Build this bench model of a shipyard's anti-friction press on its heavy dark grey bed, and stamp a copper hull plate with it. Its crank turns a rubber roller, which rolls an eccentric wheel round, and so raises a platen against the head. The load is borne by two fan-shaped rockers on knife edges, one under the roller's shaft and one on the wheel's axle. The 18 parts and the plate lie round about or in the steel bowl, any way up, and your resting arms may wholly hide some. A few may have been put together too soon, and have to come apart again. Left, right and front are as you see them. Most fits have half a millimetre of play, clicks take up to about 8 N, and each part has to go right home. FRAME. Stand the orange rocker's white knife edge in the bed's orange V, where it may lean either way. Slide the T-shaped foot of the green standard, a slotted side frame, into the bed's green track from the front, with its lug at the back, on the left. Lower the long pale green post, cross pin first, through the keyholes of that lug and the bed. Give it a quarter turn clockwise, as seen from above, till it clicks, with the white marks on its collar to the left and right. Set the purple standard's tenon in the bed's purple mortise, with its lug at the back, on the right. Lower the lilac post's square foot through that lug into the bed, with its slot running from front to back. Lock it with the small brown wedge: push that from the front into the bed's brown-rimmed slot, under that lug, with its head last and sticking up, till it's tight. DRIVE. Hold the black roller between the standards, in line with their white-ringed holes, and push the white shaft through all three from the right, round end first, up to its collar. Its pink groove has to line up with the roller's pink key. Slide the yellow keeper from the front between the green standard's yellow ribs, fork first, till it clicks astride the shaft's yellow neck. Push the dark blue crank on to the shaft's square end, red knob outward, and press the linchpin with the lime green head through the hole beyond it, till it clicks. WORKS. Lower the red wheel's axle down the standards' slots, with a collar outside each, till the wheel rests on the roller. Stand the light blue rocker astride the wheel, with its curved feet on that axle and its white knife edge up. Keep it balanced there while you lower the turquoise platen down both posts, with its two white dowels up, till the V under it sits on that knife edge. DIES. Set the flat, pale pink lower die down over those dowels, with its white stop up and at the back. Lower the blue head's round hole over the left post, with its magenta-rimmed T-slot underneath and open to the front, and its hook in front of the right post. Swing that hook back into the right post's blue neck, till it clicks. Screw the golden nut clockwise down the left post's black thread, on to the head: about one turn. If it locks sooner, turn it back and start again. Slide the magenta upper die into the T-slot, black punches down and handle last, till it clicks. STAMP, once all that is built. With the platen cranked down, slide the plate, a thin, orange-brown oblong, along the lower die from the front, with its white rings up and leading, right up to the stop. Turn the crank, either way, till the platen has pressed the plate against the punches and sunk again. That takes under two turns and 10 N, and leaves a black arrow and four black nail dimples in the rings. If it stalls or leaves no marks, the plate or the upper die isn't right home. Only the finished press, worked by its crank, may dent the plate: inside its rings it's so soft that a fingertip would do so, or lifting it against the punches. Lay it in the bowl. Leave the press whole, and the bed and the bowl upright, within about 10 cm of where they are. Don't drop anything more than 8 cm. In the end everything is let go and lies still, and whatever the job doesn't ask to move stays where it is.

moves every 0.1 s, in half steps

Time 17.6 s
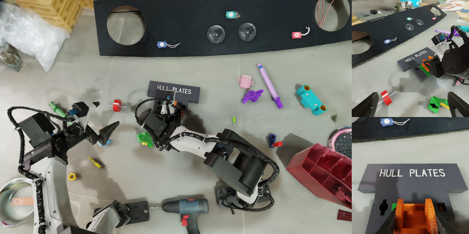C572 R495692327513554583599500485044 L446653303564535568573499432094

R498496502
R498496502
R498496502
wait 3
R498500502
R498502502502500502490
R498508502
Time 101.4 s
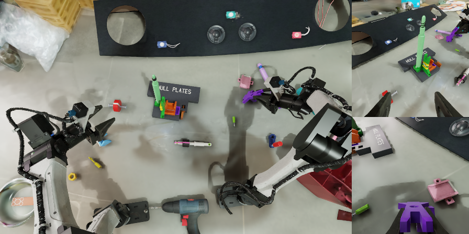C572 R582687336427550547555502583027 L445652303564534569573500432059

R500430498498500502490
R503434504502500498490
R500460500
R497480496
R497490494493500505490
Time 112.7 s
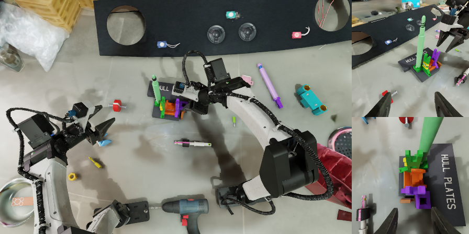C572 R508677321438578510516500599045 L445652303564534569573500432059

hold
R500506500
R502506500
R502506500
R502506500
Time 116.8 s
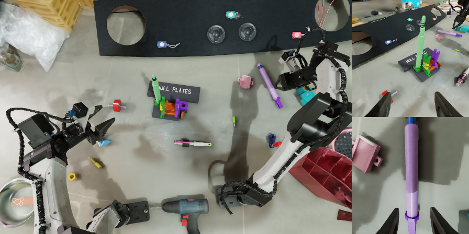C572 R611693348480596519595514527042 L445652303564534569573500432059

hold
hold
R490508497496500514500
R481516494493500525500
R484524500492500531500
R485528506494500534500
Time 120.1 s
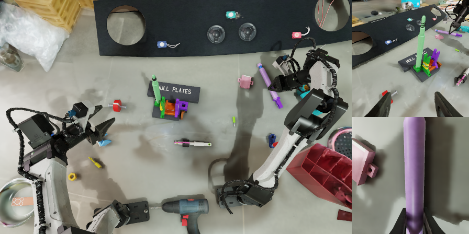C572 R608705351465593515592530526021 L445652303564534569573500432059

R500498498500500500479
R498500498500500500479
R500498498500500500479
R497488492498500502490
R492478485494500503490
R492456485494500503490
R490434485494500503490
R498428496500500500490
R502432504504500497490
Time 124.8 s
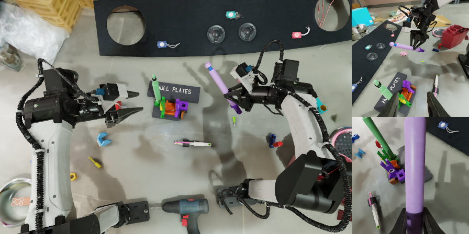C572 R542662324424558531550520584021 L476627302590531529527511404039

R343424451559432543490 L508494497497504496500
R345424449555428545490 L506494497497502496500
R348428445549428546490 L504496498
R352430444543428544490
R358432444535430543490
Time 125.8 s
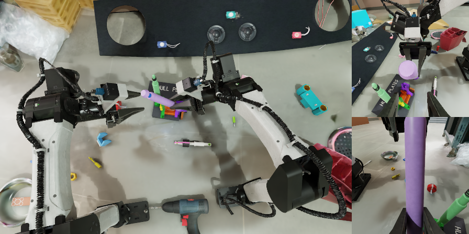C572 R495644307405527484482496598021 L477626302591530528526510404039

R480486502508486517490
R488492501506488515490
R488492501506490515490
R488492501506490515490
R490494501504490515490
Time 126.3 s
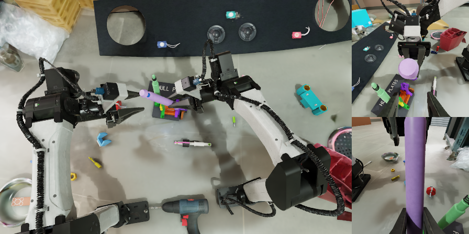C572 R494643307405525482480494598021 L477626302591530528527509404039

R490496499503490510490
R494498499501492508490
R496496498503496504490
R498492498
R500494498
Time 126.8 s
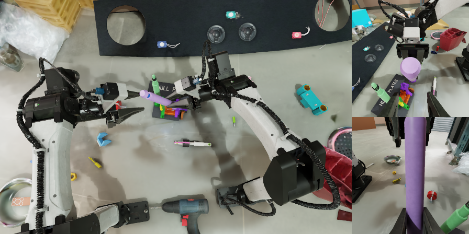C572 R492643307404521479477492597021 L477626302591530528527509404039

R500496498
R502496498
R502496498
R502496498
R502496498
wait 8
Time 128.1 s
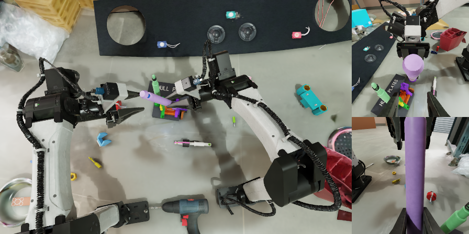C572 R492642307404520479477491597021 L477626302591530528527509404039

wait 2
L510500515500494500500
L520498531498488500500
L531502524498488502500
L531494514503488504500
L523488507507490505500
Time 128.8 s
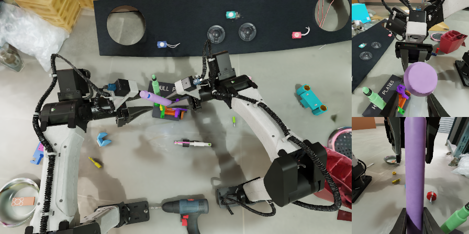C572 R492642307404520479477491597021 L483629304591530528529502404039

L515490508508492503500
L511492511510494503500
L510496513509494505500
L513494512509494505500
L515494512509494505500
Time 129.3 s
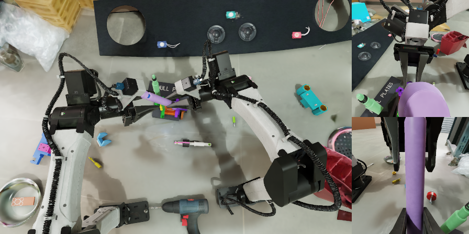C572 R492642307404521479477491597021 L487630305591530528529500404039

L513494508510496503500
L512494503510496503500
L506490503512496503500
L500488502511496505500
L498484504513496506500
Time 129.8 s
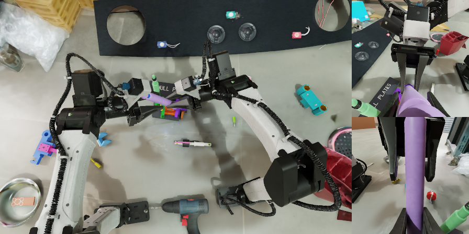C572 R492642307404521479477491597021 L489632305591530527529499404039

L496484503511496505500
L496484502512496503500
L496484502512496503500
L496484502512496503500
L498490502508496503500
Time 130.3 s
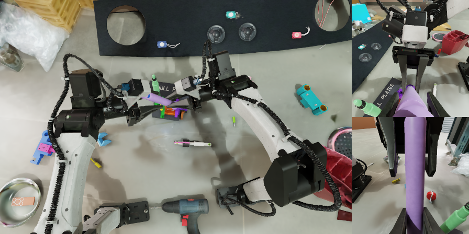C572 R492642307404521479477491597021 L489630305590531530530504405039

L498496504
L498502504
L500504502
L500504500
hold
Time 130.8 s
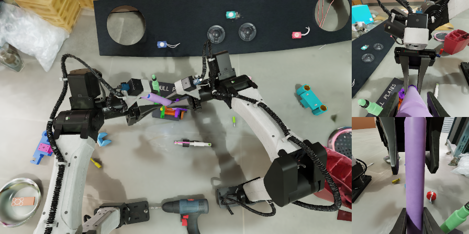C572 R492642307404521479477491597021 L489629305590531531531505405039

L500504500
hold
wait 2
L500502500500502500461
L500502500500502500461
L500502498500502500480
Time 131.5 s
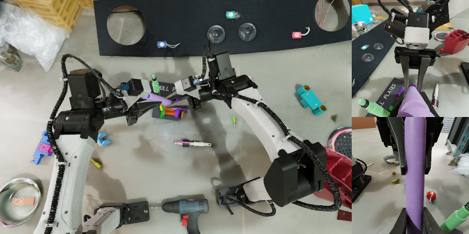C572 R492642307404521479477491597022 L489630305590531531531505405022

L500502498500502500480
L500502500500502500480
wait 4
R500500500498500500515
R500500500498500500515
R498500500498500502513
L500494500
R500504498 L500488500
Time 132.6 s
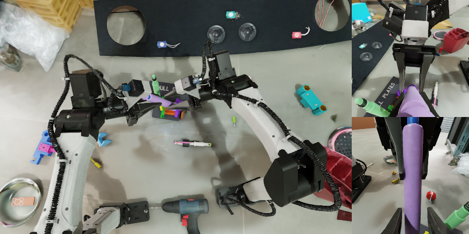C572 R492642307404521479477492597034 L489631305590532530530505405022

R500504498 L500488500
R524504487496496500500 L502488500
R545502475494494499500 L502490500
R563492481494494501500 L500490500
R569486496494496501500 L500490500
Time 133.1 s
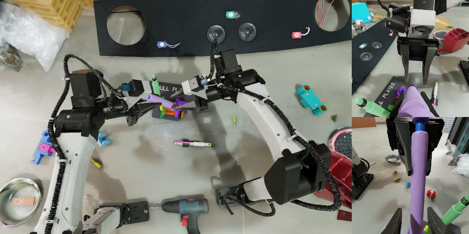C572 R499640307405522480477489597034 L489631305590532530530504405022

R553496511494498501500 L500490500
R536506517494498501500 L500490500
R518508504492498501500 L500490500
R508506499492498503500 L500490500
R505506495490498503500 L500492500
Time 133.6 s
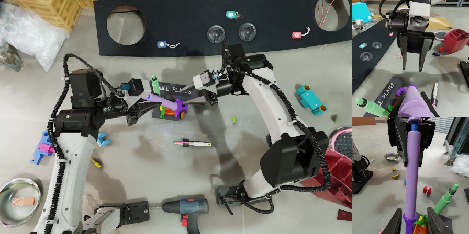C572 R504639310405522480477487596035 L489631305590532530530504405022

R502506496490498503500 L500494500
R502506498490500503500 L500494498
R502506502490500501500 L502496498
R502508502490500501500 L502496498
R502506502492500501500
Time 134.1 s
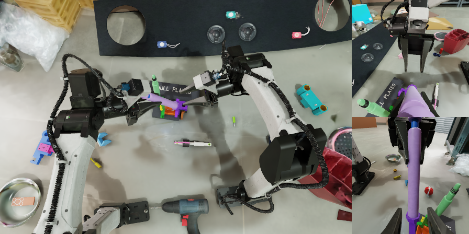C572 R504640310405521479476490597035 L489630305590531531531505405022

hold
hold
hold
hold
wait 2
R514512502492506483500 L483494494498494500490
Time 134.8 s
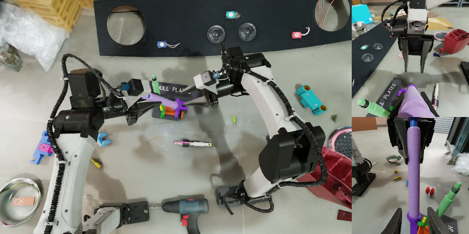C572 R505640310404520478476492597035 L489630305590531531531506405022

R526524503480512467500 L463488489498488500490
R534546500469520444500 L424506483498474502490
R537562492463522427500 L392534479498464502490
R530566488464526417500 L376576477492458501490
R526566487468528414500 L378604479488458501490
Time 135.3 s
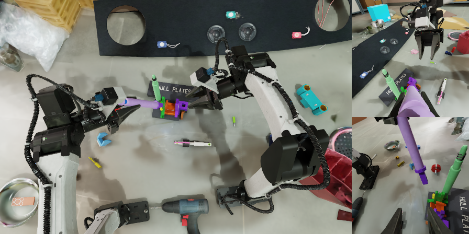C572 R510648310412544481488520597035 L471631302581530550550507414022

R521564492474532412483 L380612489490460501490
R516562498481536411483 L384606496494460503490
R515556508493544412490 L399588504496468503490
R518550516502550414500 L412576507498474504490
R517544524514558419500 L436558512496484502490
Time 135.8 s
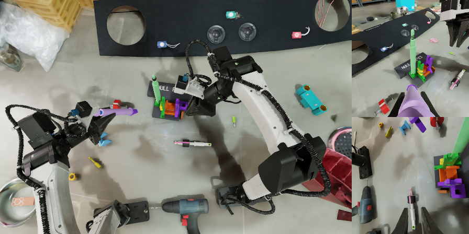C572 R510659305441578482518535592018 L450646302566533568571503429022

R516542532522564422500 L452558514492490499490
R514542538533572431500 L474548511490496497490
R514544538540578438500 L487538505492498497490
R511542542550582450500 L494530499
R506530549561586459500 L494530499
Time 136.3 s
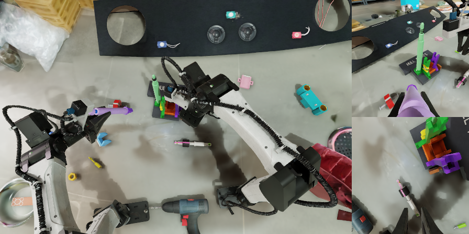C572 R509670303475597503556512582018 L446649304564533569573503431022

R500522552572588474500 L494530497494500499490
R495514556580588488500 L494530497492500497490
R495508556586588502500 L496530498492500497490
R491502557589586513500 L498524496492500497490
R487496557591584527500 L500514496
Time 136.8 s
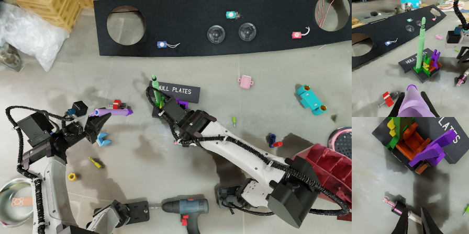C572 R507681301497592538583481553018 L445652304565534568573501431022

R483490556594582538500 L500506496
R483488554595578548500 L500504496
R484482552594576554500 L502504496
R486488549592572558500 L502504498
R490498545586568559500
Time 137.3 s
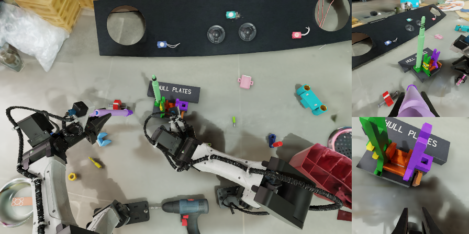C572 R504690303502571570598483514018 L445652303565534568572501431022

R499510540575560549500
R505508539565554542500
R510496537555542531500
R516490530544532519500
R517480522535524512500
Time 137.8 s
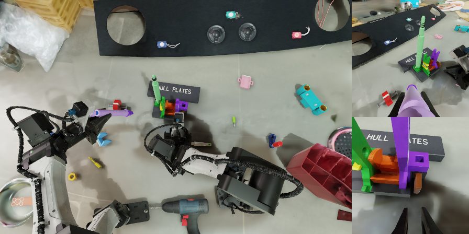C572 R504698306510557581600495492018 L445652303565534568572500431022

R516474516531518510500
R516470514527516507500
R514470514527514507500
R517472512526514505500
R517472512526514505500
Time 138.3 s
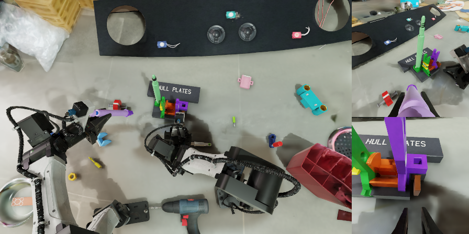C572 R505698307511555583599497489018 L445652303565534568572500431022

R515474512524512503500
R511476509520510502500
R507478507516508500500
R505484505512504499500
R506490503506502499500
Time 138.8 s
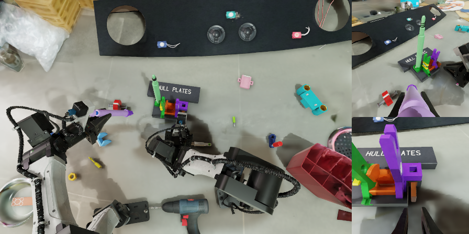C572 R506695308513548587599501484018 L445652303565534568573500431022

R504496502
hold
hold
hold
R494504513
R489508527500496502500
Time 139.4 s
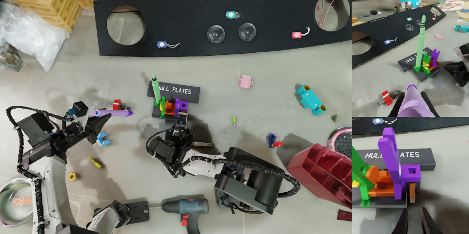C572 R506695309514546588599501484018 L445652303565535568573500431022

R490512531
R494516532
R495518526
R495522524494494501500
R498526518492496499500
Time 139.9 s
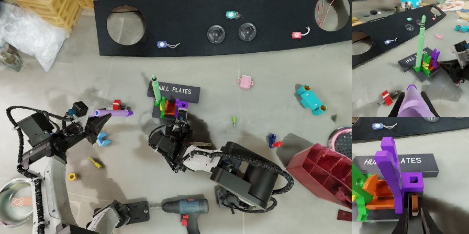C572 R506695314514544589599502483018 L445652303565535568573500431022

R502530516492496497500
R499526510492496499500
R495520507492494501500
R494516503492494501500
R494516501492494501500
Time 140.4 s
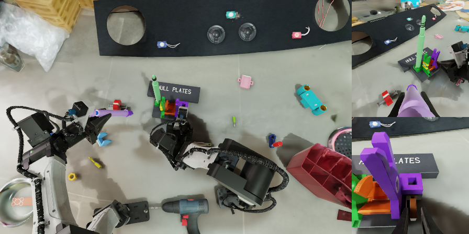C572 R507697315516544588598500483018 L445652303565535568573500431022

R494516501492494501500
R494516501492494501500
R496514502494496501500
R496512500
R498508500
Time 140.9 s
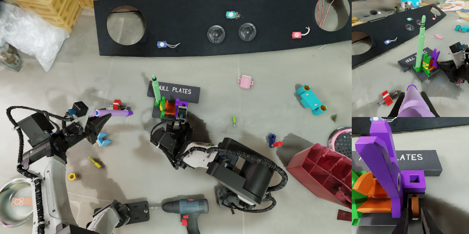C572 R506699316513547587599500485018 L445652303565535568573500431022

hold
hold
hold
hold
R502498500500500500482
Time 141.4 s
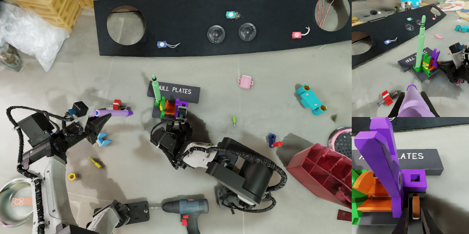C572 R506699316513547587599500485013 L445652303565535568573500431022

R502500500500500500482
R498498500500500502492
R498498500500500502492
R498498500500500502492
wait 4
R497506494496496500492
R494514485492494497492
R494514483492494497492
R494514483492494497493
R496514485492494497493
R496514485492494497493
R496514485492494497493
R496514485492494497493
R496514485492494497493
R496512485492494497493
R498512486494496497493
R497512488494496497493
R497510488494496497493
R497510490494496497493
R497510490494496497493
R497510492494496497493
R499510492494496497493
R499510492494496497493
R499510492494496497493
R497510492494496497493
R497510492494496497493
R497510492494496497493
R499510492494496497493
R499510492494496497493
R496518485490492497493
R495526477487490494493
R493524475487490494493
R493522473489490495493
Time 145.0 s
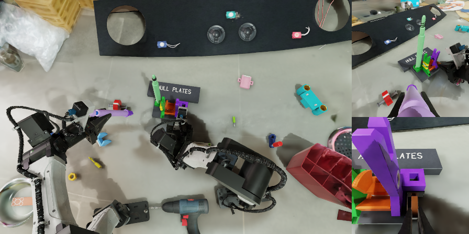C572 R507699315513547587599500485008 L445652303565535568573500431022

R493522473489490495493
R493522473487490494493
R493522473487490494493
R493522473487490494493
R493522475489490495493
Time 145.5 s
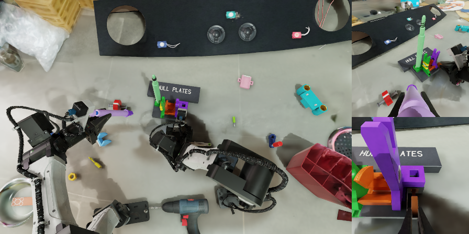C572 R506699313513547587599498486008 L445652303565535568573500431022

R494522485488492499493
R493522489490494499493
R495522489490494499493
R495522489488492499493
R493522489488492499493
R493522489490492499493
R495522489490492499493
R493522489490492499493
R493522489490492499493
R493522491490494499493
R495522491490494499493
R499516490492498501493
